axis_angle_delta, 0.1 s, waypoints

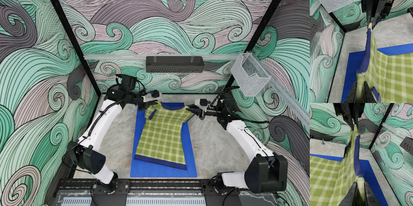R 330 -123 322, 29 94 -16, 91 -22 35, 11. L 337 55 360, 27 -81 -53, -92 -6 -38, 11. Camera -135 57 899, 65 0 -76, 0 -100 0

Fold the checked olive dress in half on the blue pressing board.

right position: 0.1 -0.1 -0.5; rotation: 0.25 0.91 0.32 1.8; gripper: 0.0
left position: -0.2 -0.2 -0.5; rotation: 0.71 0.23 -0.67 1.4; gripper: 0.0
